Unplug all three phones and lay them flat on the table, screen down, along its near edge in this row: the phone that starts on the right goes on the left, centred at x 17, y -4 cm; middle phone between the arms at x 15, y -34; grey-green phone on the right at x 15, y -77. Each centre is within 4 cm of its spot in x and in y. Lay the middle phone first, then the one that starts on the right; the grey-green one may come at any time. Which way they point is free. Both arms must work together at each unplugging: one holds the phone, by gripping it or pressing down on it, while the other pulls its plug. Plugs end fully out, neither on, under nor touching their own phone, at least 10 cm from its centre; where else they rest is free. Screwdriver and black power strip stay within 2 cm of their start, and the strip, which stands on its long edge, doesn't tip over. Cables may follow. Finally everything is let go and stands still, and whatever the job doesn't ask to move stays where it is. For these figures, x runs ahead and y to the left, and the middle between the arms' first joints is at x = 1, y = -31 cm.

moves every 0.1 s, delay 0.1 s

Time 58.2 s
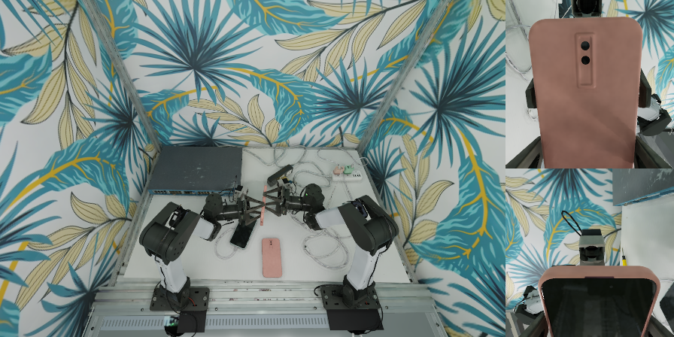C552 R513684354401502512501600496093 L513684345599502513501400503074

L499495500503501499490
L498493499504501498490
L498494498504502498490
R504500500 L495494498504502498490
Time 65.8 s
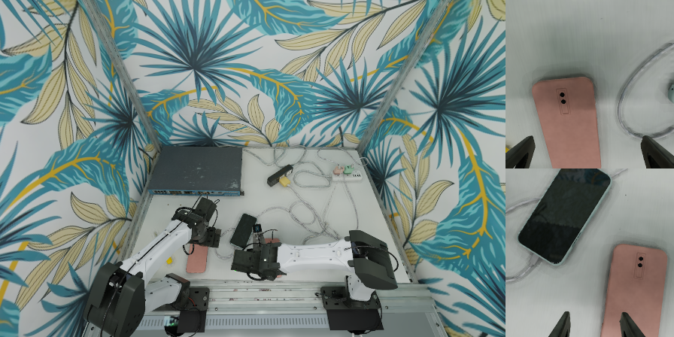C552 R508707310494587549599498516042 L455709324498599516599504489092

R478504502 L530498535494513499500
R484503501 L523499525495511499500
R485504501 L524499523495511498500
R484505501 L526499523494512499500
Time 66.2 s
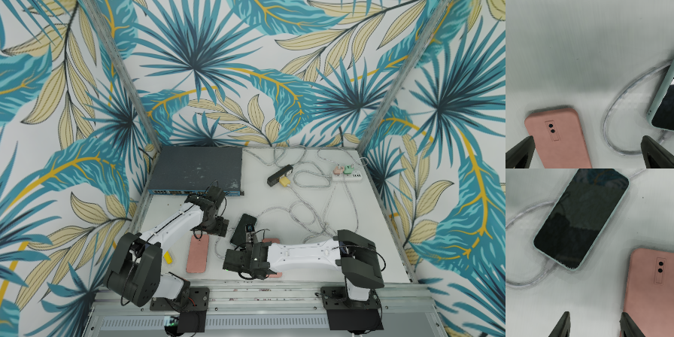C552 R501708311494587549599498516042 L462709334498599512598504480092

R479507502 L531500529492513499500
R485506501 L523500518493511499500
R488505501 L526501511493510500500
R488505501 L530502507492510500500
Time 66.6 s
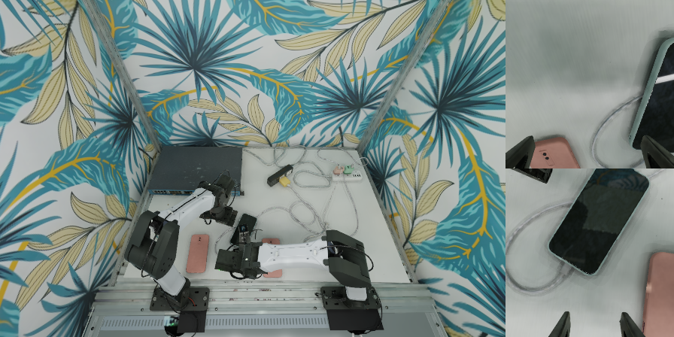C552 R496710311494587549599498516042 L469709344499600509596503471092

R484506501 L539504511491511500500
R485508501 L540505505491509500500
R489507501 L536505496492507500500
R492506501 L531504489493505500500
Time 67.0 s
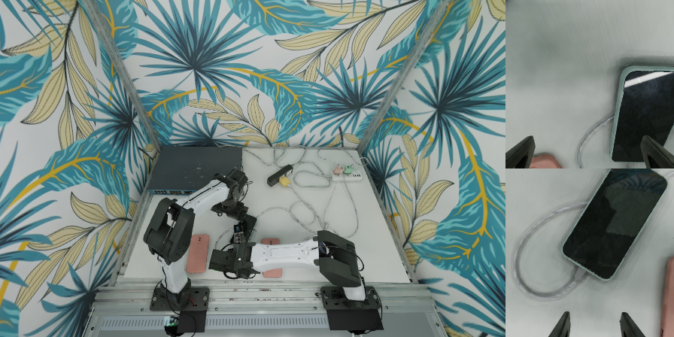C552 R490712312493587549599499516042 L482710350499600505592502461092

R494504501 L525504488493503501500
R495504501 L520504489494500500500
R496503500 L516504489494499500500
R497503500 L513504488495499500500
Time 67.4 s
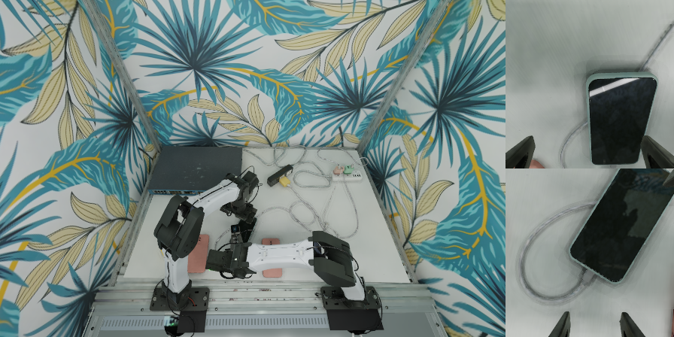C552 R488713312493587549599499516042 L489711348499600503591502458092

R498503500 L513504489495499500500
R499503500 L512504490496499500500
R499503500 L511503491496499500500
R498503500 L510503491496499500500
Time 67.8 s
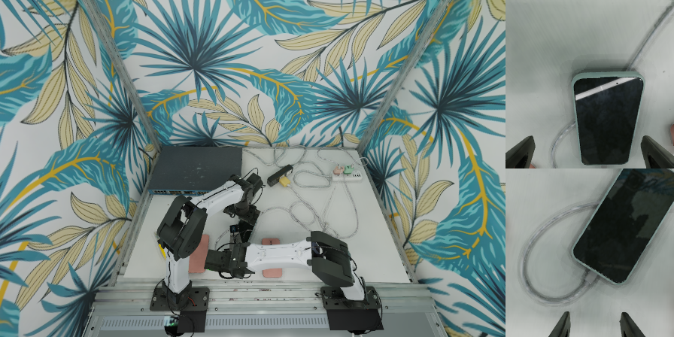C552 R488713312494587549599499516042 L492711346499600503591502458092

R496504500 L511503492496499500500
R497504500 L508503492496500500500
R499503500 L505503493496500500500
R500502500 L503503493496500500500
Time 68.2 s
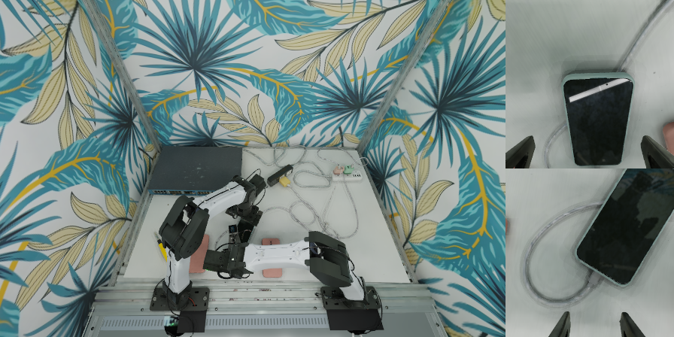C552 R487714312494587549599499516042 L494711346499600503591502458092

L503503494496500500500
L503503494496500500500
L503503494496500500500
L502502494496500501500
L502501495
L501500497
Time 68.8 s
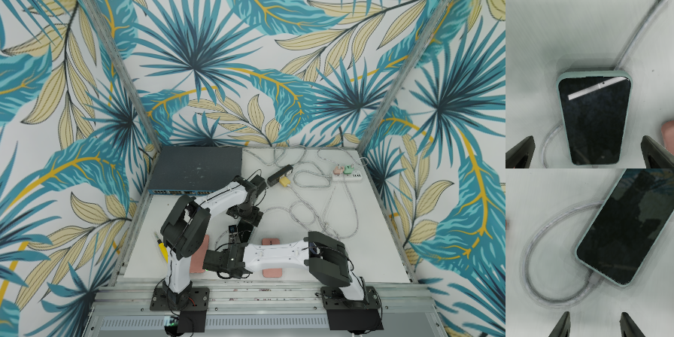C552 R487714312494587549599498515042 L495712345499600500591501458092

hold
hold
hold
hold
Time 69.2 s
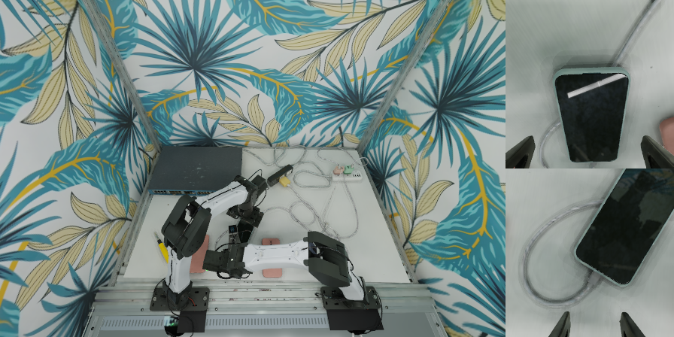C552 R487714312494587549599498515042 L495712344499600499591501458092

hold
R500501500 L501502501
R500502500 L502505500500499500500
R500503500 L505511500500498500500
R500504500 L507516500
R500504500 L506520501
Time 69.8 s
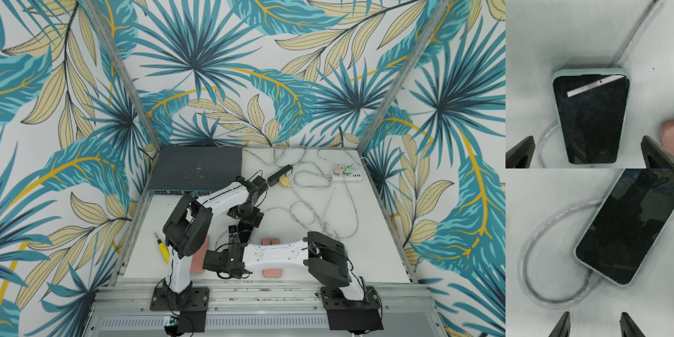C552 R487714312495587549599498515042 L496714344498600498591501459092

R500504500 L503523501501499499500
R500505500 L500523500
R500506499500499501500 L500523500
R501507499 L500517501
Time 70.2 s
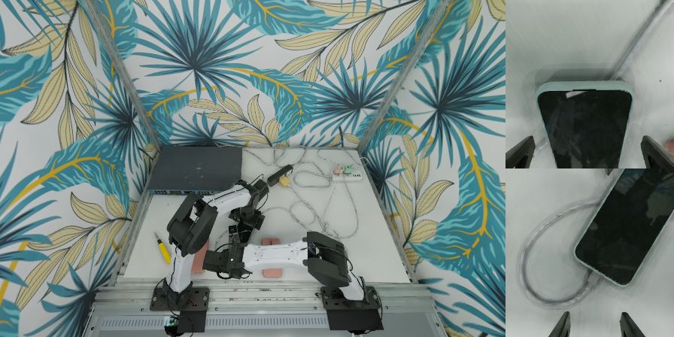C552 R487715312495587549599498515042 L496720344498600498592501460092

R502508499 L500513501
R502508499 L500509500
R502507499 L499507500
R502508499 L498506499
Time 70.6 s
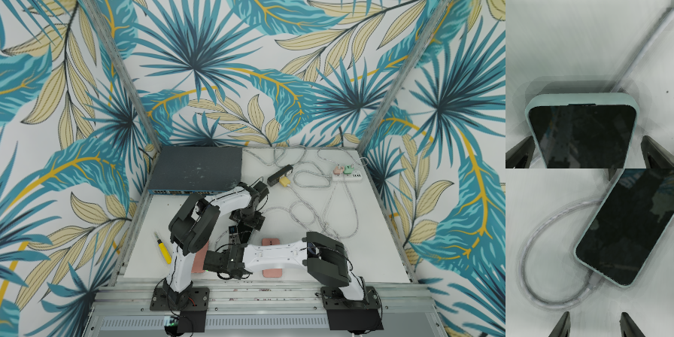C552 R486715312494587549599499515042 L497722345499600499592501460092

R503509498 L497506498
R503508498 L497505497500499500467
R503507499 L497505497500499500467
R503507499 L498504498500499500483
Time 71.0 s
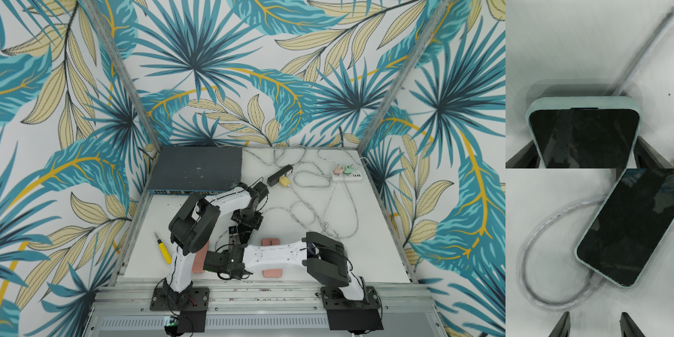C552 R486716312493587549599499515042 L497723344499600499592501460074

R503506499 L498503498499500500486
R503507499 L497503497499500500486
R502505499 L498503497499500500486
R501503499 L497499497
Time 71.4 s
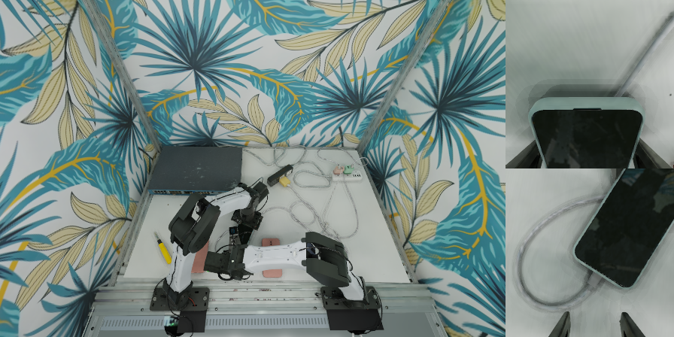C552 R487717312494587549599498515042 L497723344499600499592501460074

L496495497499499500490
L491491498499493500490
L486487499500487500490
L480485499499480500490
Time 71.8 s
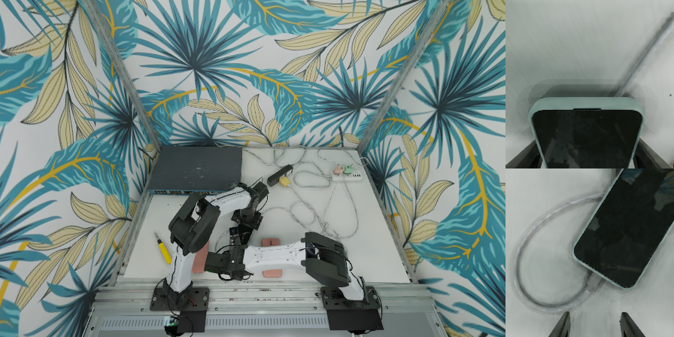C552 R487718312494587549599498516042 L496723345499600500593500463074

L474483499499475500490
L472481500500473500490
L472479501501472500490
R500500501 L475478502502473500490
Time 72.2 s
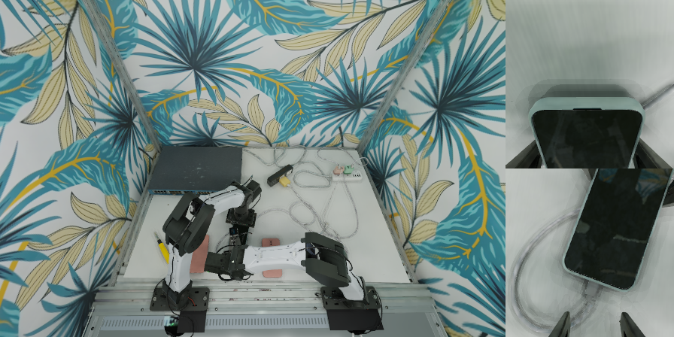C552 R487718312494587549599498516042 L488722344499600497599501488074

R500500502 L478478504503474500490
L484481502502481500490
R499500504 L488483501502486500490
R499500506 L490484500502489500490
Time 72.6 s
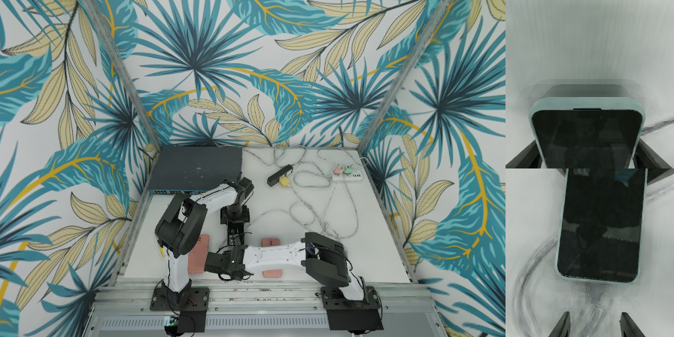C552 R487718312494587549599498516042 L483720345499600497600501509074

R498500510 L492485500502492499490
R498500513 L494484501503495499490
R497499513 L496485501503497499490
R496499514 L497485501503498499490
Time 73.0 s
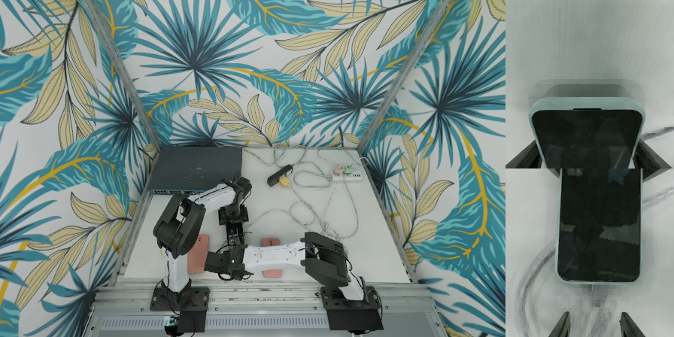C552 R487718313494587549598497518042 L482719345499600497599502515074

R495498514 L497486501
R493497512 L497486502
R492496511 L498487502
R492495510 L498492501
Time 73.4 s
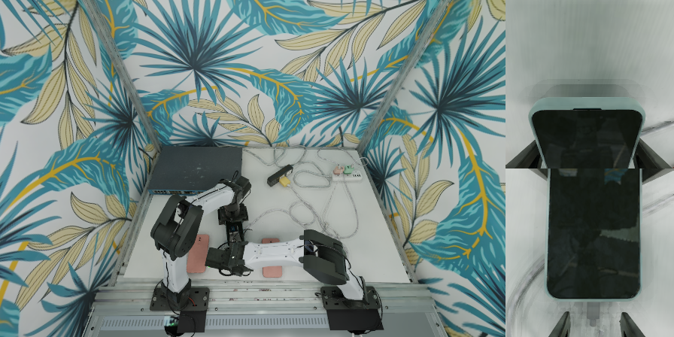C552 R488719315495587549598495517042 L482716345500600499599500516074

R492495508 L499497500
R493495507
R493495505 L500499502
R493496505 L500499503
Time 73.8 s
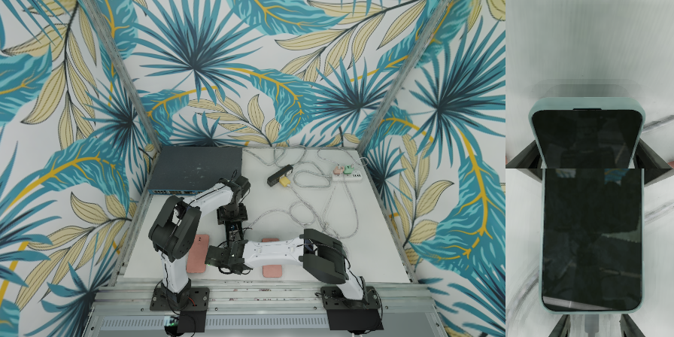C552 R487719316495587549598495518042 L481716345500600498599501516074

R493496505 L501499503
R493496505 L501499502
R495496504 L501499502
R497498503 L501499502
R498499501 L501500502
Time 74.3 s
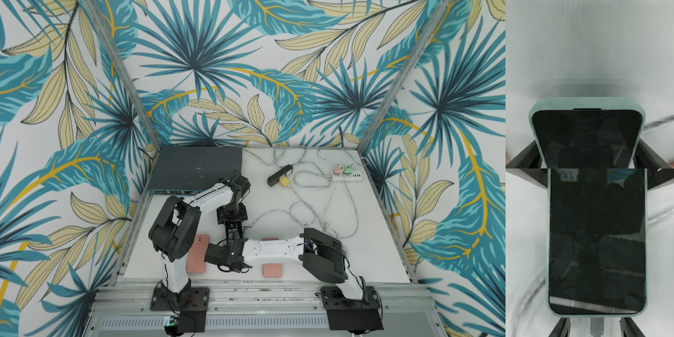C552 R486718317494587548599498517042 L481716345500600499599501517074

R498499501
hold
hold
hold
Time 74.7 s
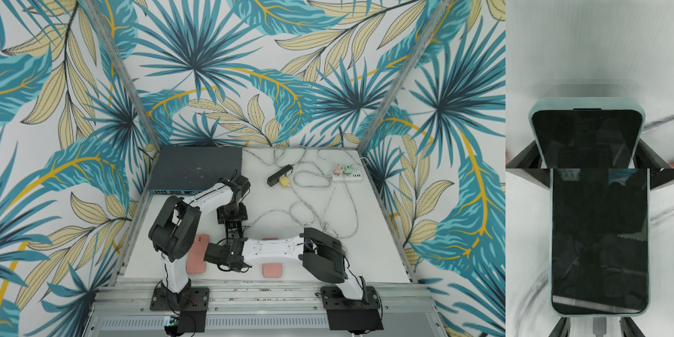C552 R486718317494587548599498517042 L481716345499600499599501517074

hold
R501499500500499500474
R502499499500499500474
R503499499500499500471
R503499499500500499484
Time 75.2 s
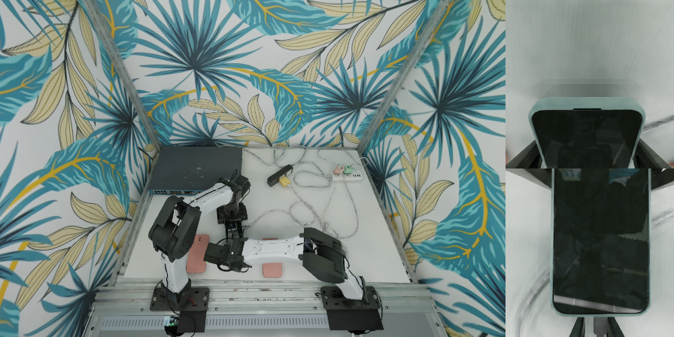C552 R486718318494587548599498517009 L480716345498600499599502516074

R502499499500500500492 L502500500
R502499499500500500492
R502499499500500500492
R503499498 L502500502
R503499497 L501500504
R504499493 L500500509
R504499489 L499500514
R505500481 L497501520
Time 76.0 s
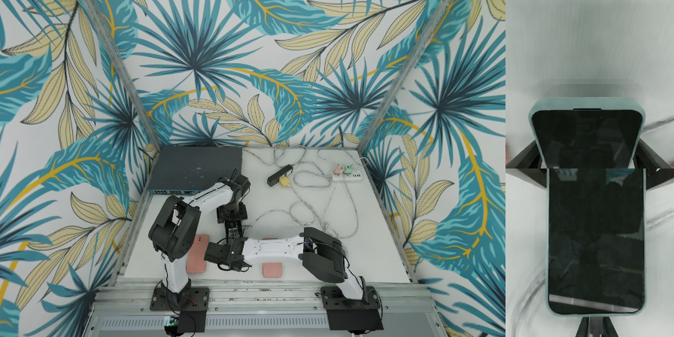C552 R486717319494586550599498516009 L481715346499600499599501517074

R506501474 L496502525
R505501473497499500492 L497502523
R506501467496498499492 L495501528503500501490
R506501464495497498492 L493500533506500501490
